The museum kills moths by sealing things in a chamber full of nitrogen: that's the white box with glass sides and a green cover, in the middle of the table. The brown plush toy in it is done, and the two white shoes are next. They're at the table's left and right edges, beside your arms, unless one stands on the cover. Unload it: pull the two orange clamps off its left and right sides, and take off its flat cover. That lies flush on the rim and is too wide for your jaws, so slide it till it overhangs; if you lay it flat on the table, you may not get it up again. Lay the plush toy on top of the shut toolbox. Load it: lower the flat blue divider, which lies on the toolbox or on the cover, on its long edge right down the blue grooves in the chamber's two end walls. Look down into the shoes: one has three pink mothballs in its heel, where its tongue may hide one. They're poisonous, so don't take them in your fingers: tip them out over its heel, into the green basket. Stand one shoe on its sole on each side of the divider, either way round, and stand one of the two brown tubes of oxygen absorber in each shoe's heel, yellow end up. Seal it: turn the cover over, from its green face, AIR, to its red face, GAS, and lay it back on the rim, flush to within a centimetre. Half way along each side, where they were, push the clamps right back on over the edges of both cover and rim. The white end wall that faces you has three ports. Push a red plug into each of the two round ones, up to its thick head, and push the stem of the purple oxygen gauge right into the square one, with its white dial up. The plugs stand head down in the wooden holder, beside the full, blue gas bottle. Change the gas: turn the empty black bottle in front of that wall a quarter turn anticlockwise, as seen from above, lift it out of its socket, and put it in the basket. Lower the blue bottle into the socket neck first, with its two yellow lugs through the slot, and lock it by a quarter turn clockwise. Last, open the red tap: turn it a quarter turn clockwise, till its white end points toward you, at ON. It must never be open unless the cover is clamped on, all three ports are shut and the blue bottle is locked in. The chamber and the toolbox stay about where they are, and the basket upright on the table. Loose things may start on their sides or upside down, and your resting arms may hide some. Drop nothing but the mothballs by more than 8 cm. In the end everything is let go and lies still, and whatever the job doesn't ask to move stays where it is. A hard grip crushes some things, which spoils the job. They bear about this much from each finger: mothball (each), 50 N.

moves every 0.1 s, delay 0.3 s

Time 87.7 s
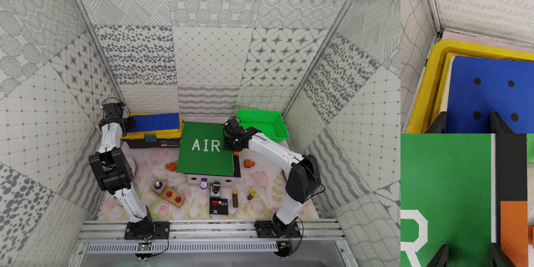C551 R541688378491589544599512495045 L402677408495571570598490517047

L513506484496495498500
L513506484496495498500
L513506483496494498500
L513506484496495498500
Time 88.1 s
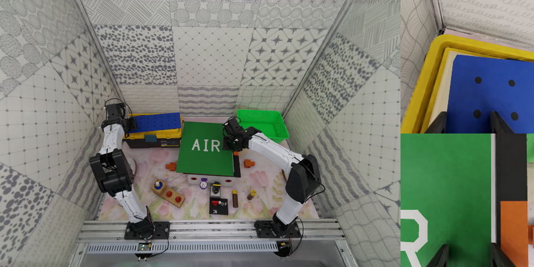C551 R541688378491589544599512495045 L404677407492571570597490521047

L514506483496494498500
L514506484496494498500
L513506484496495498500
L513505484496495499500
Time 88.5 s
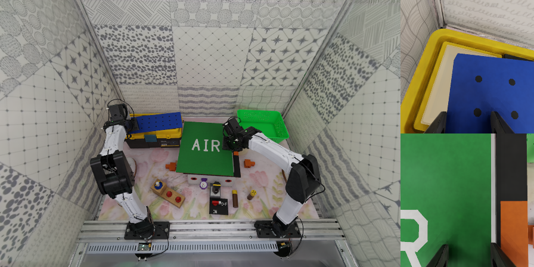C551 R541688378491589544599512495045 L406677406490571569596490525047

L512505483496494499500
L512505483496494499500
L512506483496494498500
L512505483497494498500
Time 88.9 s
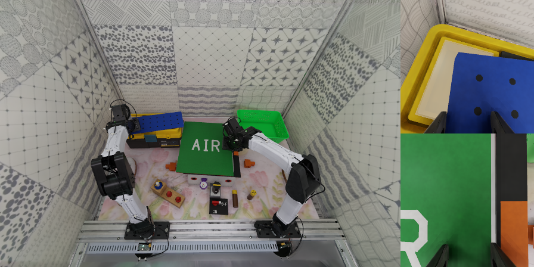C551 R541688378491589544599512495045 L408677404487572568595490529047

L512505483497495498500
L513505483497494499500
L513505484497494499500
L511505484497494499500
